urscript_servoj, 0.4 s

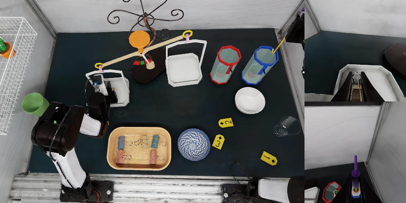R joints -10 86 90 -19 -1 0, 473 -386 396, 95 -15 -26, -16 -99 -1, 14. L joints -10 116 31 66 -13 -7, 444 268 47, 95 6 -30, 8 -100 6, 17. Camera 9 0 876, 39 7 -92, 2 -100 -7
servoj([-0.1802, 1.5055, 1.5671, -0.3269, -0.0182, 0.0046]) # right
rq_move(214) # right
servoj([-0.1723, 2.0186, 0.5437, 1.1596, -0.2193, -0.1259]) # left
rq_move(207) # left

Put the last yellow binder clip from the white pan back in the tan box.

rq_move(255) # right
servoj([-0.1696, 1.9452, 0.5450, 1.0840, -0.2170, -0.1249]) # left
rq_move(228) # left
